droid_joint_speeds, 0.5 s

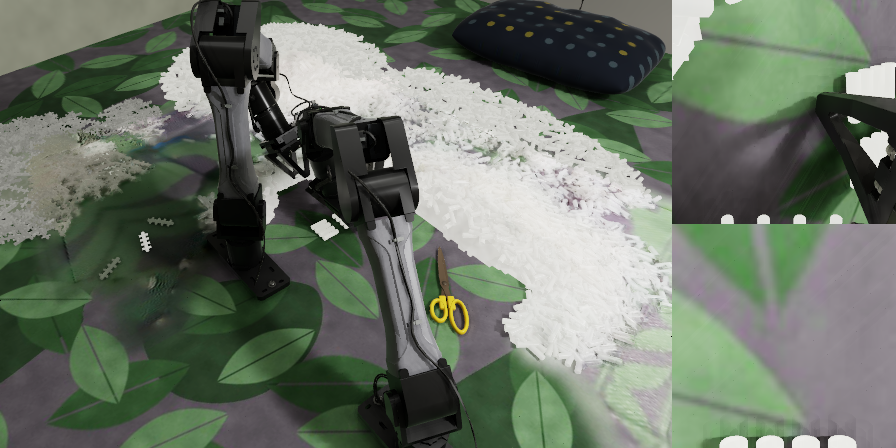R joints 68 137 113 -59 17 67, 224 207 15, 31 0 -95, 0 -100 1, 92. L joints 48 100 61 -73 30 57, 197 331 64, 14 -58 -80, -9 -81 57, 53. Camera -292 -412 733, 46 58 -68, 78 -62 0

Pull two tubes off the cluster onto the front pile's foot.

[0.00, 0.01, 0.01, 0.01, 0.00, 0.00, 0.43, 0.00, 0.00, 0.00, 0.00, 0.00, 0.00, 0.86]
